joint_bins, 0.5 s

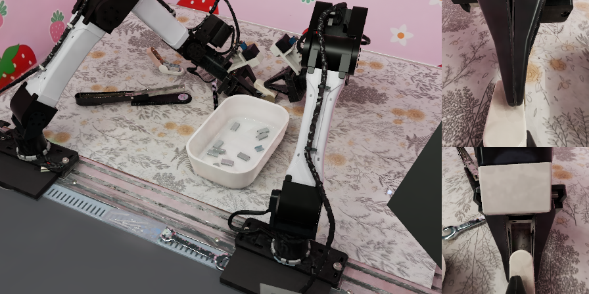R joints 9 134 91 -37 -66 -77, 417 -88 55, -7 91 -40, 100 5 -6, 0. L joints -28 139 86 6 50 40, 420 -51 12, 5 -88 -47, -100 -5 -1, 26. Camera -535 -444 795, 65 34 -69, 45 -89 -2

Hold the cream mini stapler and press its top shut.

133 134 120 156 129 143 0 128 129 128 130 129 128 0
